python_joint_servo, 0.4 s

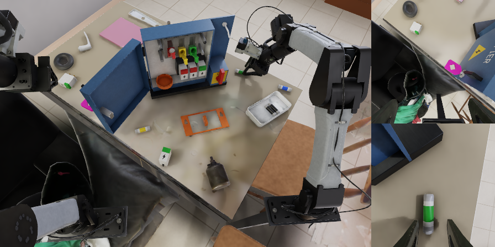R joints 0 137 112 -49 -27 -62, 520 -239 25, 23 45 -86, 90 -43 2, 38. L joints 13 76 98 -85 5 11, 266 359 304, 46 2 -89, 2 -100 -1, 92. Camera -60 53 693, 46 -5 -88, -6 -100 2
right.servo_j([-0.006, 2.399, 1.954, -0.863, -0.466, -1.082])
right.gripper.move(0.038)
left.servo_j([0.234, 1.321, 1.715, -1.487, 0.093, 0.198])
left.gripper.move(0.092)

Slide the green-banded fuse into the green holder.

right.servo_j([-0.005, 2.402, 1.926, -0.854, -0.471, -1.063])
